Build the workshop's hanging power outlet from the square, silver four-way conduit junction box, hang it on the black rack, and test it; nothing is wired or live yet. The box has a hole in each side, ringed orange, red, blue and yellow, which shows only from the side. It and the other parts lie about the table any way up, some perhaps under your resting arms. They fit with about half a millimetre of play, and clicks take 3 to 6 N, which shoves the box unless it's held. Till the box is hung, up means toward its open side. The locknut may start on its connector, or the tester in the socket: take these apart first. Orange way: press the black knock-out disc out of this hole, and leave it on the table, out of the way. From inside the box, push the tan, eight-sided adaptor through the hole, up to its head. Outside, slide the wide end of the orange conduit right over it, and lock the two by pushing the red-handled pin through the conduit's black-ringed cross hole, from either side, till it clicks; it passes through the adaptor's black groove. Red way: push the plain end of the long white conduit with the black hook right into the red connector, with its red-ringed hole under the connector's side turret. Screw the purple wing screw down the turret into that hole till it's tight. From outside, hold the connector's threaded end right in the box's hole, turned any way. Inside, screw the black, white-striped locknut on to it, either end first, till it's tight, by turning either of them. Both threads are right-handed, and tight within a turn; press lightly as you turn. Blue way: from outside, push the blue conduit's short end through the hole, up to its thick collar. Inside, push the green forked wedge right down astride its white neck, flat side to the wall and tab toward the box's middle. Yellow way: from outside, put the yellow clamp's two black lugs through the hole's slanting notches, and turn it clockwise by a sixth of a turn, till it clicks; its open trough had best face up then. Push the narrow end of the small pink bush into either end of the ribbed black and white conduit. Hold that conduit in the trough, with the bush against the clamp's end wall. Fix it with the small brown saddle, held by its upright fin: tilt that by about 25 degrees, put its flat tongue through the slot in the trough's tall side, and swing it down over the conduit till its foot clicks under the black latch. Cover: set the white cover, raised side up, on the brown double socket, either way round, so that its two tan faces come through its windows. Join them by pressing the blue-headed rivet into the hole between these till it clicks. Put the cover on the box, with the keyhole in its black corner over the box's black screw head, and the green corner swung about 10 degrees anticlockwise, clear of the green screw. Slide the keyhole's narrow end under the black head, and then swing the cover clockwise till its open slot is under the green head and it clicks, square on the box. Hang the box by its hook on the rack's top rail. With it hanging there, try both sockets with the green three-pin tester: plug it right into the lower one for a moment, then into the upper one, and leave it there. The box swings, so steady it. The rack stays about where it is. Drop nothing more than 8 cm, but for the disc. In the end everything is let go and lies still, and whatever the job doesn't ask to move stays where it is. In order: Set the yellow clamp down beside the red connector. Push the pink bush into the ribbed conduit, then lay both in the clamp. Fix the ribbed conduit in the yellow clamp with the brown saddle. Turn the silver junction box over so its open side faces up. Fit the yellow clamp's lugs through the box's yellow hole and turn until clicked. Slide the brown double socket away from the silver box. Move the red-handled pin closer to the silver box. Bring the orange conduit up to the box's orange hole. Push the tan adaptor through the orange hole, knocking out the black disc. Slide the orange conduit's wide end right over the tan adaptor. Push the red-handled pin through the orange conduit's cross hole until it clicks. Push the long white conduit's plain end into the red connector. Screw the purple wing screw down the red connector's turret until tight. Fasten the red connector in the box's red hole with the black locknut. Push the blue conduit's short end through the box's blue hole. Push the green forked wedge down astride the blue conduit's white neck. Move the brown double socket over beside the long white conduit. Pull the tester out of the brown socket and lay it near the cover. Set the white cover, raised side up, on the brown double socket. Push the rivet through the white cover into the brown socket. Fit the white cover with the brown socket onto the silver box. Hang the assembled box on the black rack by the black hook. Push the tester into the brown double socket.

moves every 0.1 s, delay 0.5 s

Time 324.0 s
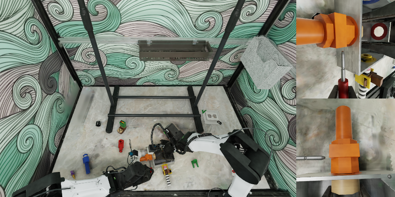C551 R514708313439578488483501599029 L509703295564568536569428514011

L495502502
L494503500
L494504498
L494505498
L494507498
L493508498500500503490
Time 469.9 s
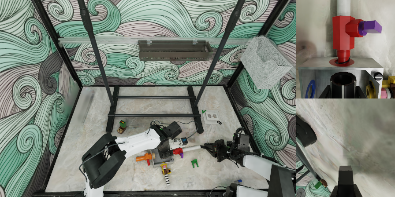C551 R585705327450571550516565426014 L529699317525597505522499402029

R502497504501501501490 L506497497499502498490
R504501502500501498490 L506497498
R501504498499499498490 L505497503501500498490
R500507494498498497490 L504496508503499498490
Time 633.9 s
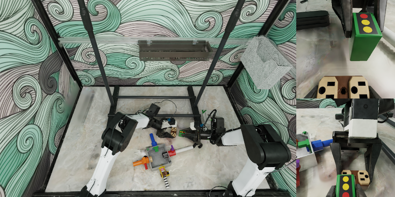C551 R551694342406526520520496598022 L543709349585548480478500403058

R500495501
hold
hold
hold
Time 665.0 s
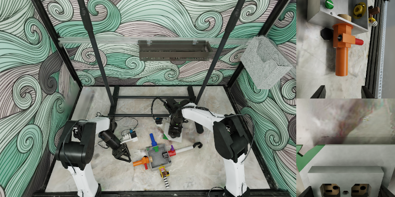C551 R542704349499600501523499597075 L480699308564562455521430432045

R504510499
R504510499
R504510499
R504510499
R504510499
R504510499
R505509498
R507509498498503499490
R501508500500502501490
R495506503501501502490
R500507505502502501490
R505507508503502499490
R509508505501503498490
R513509501500503496490
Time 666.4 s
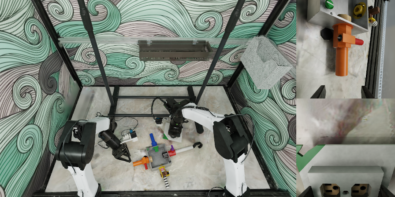C551 R542704349499600501524499597075 L480699308564562455521430432045

R512510495497502496490
R511511489495501495490
R507511487495500497490
R501510486494499499490
R495505493497499502490
R493503497498500503490
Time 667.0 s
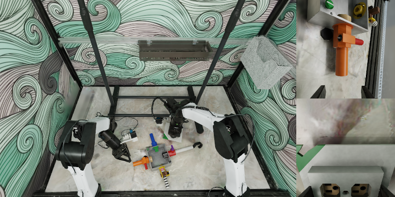C551 R542704349498600501525500597075 L480699308564562455521430432045

R492503497499500504490
R495503499499500503490
R498503500499501502490
R498503500
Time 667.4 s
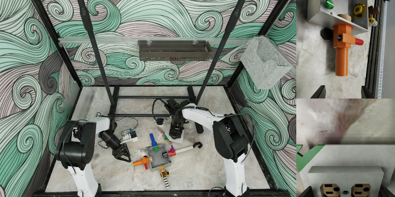C551 R544705348501600499525500597075 L480699308564562455521430432045

R499503501500501501490
R500503502
R499501503
R498498504502501502490
R498498504
R498498504
R498498504
R498499504
R498499503
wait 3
R500501500
R501504499500500500490
R502504497
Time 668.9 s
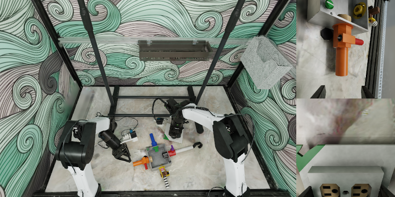C551 R543706349500600500525500597075 L480699308564562455521430432045

R502502496
R502502496
R502501497
R502500497
R502500497
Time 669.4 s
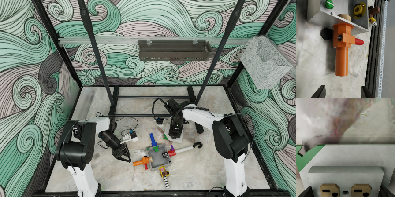C551 R543707349499600501526499597075 L480699308564562455521430432045

R502500497
R502500497
R502500497
R502500497
R502500497
R502500497
R502500497
R502500498
R502500498
R502500498
R502500498
R501500498
R501500498
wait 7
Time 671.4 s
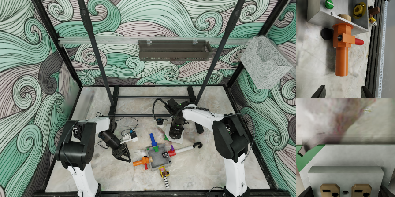C551 R543707348499600500526500597075 L480699308564562455521430432045

hold
hold
hold
hold
R500499502501500500522
R500499501501500500522
R499499501501500500520
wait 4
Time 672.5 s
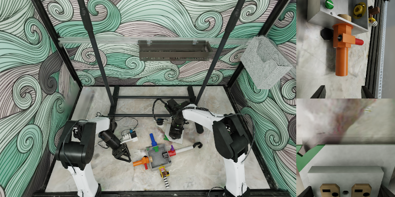C551 R544707348500600500526500597086 L480699308564562455521430432045

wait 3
R500491500
R501482500
R503472498499502500460
R504463498500504501460
R508466494500510502460
R513472490500515502460
R519481485498521502460
R522488479496524501460
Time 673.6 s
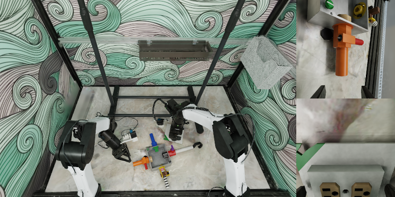C551 R544706348501600499526500597087 L480699308564562455521430432045

R523492477495526502490
R521491478496527503490
R520490479497527503490
R519490481498528503490
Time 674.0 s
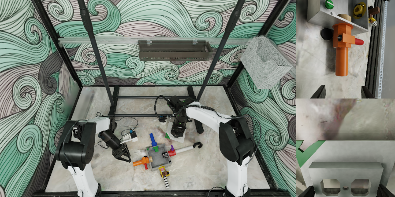C551 R547699347500600500534500594075 L480699308564562455521430432045

R518491481498528503490
R518492481497528504490
R518492482497528504490
R518493482498528504490
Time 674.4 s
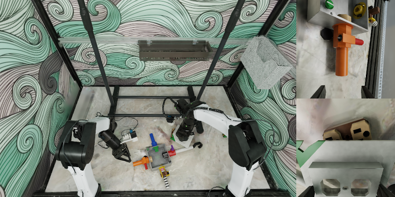C551 R556698340501600495556503583075 L480699308564562455521430432045

R518493482498527503490
R517494482498527503490
R517494483498526503490
R517495482497526503490
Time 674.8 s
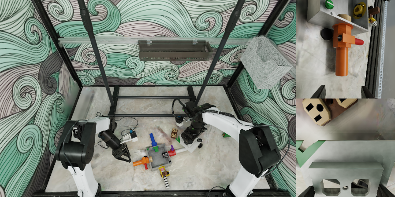C551 R563697333500600492576505565075 L480699308564562455521430432045

R518495482497526503490
R518495481497526503490
R518496480497527503490
R518496479496527503490
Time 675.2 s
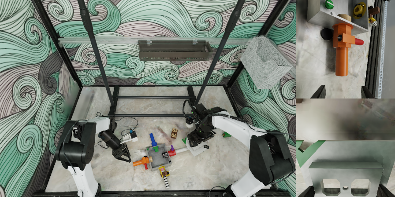C551 R571696327497599490591507542075 L480699308564562455521430432045

R519497479496527503490
R519497479496526502490
R519497479496526502490
R518497479496526502490
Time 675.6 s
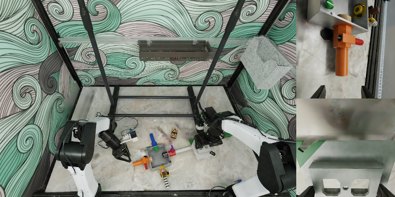C551 R578695321493599489598508517075 L480699308564562455521430432045

R518498479496526503490
R518498478495525503490
R518498478495525503490
R518499478495525502490
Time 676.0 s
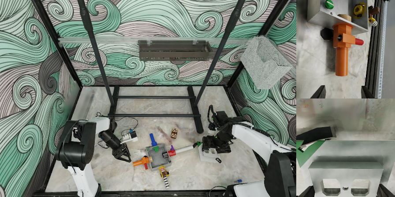C551 R586695316490599490599509489075 L480699308564562455521430432045

R518499477496525502490
R518499478496525502490
R518499478496524503490
R518500479495524503490
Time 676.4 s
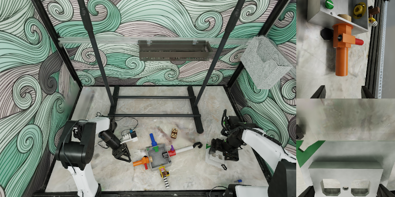C551 R594696310486599490592509462075 L480699308564562455521430432045

R518500478495524503490
R517500478495523503490
R517500478496523502490
R517501478496523502490
